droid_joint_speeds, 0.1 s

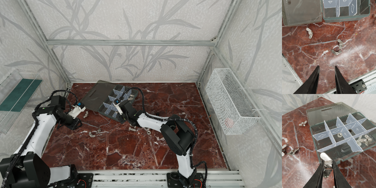R joints 47 112 75 -4 3 2, 370 77 96, 54 51 -66, 69 -72 1, 21. L joints 9 75 62 -62 13 37, 271 310 144, 29 -17 -94, -49 -87 1, 34. Camera -118 -62 888, 64 0 -77, 0 -100 0

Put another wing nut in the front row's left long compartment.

[-0.02, 0.24, 0.02, 0.16, -0.02, -0.02, 1.00, -0.04, 0.49, 0.23, 0.12, -0.16, -0.27, 0.63]
